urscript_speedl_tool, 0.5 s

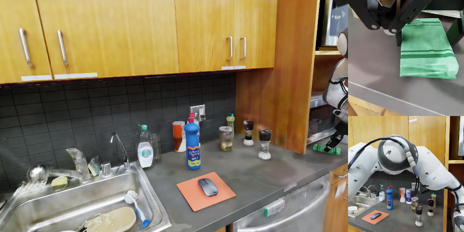R 801 424 855, -29 90 33, 73 -2 69, 62. Camera 441, -2 21 98, 100 8 0

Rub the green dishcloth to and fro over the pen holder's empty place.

speedl(in_tool([-0.034, 0.091, -0.011, -0.01, 0.00, 0.00]), a=5)
rq_move(192)
